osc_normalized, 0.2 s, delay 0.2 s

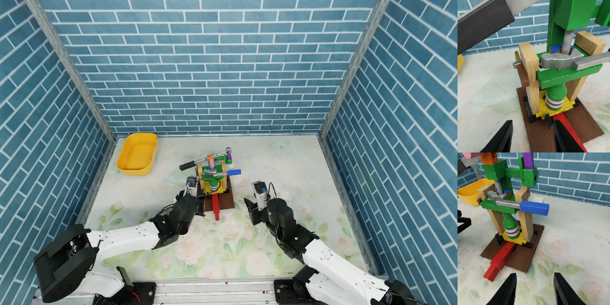R 271 -135 172, 81 44 -39, 46 -89 -3, 40. L 318 71 151, 91 -17 -38, -20 -98 -3, 44. Camera -126 -45 914, 64 -1 -77, -2 -100 0

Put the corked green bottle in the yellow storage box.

[0.027, -0.093, 0.062, 0.028, -0.028, 0.045, 0.10, -0.006, -0.154, -0.059, 0.010, -0.044, 0.075, 0.03]
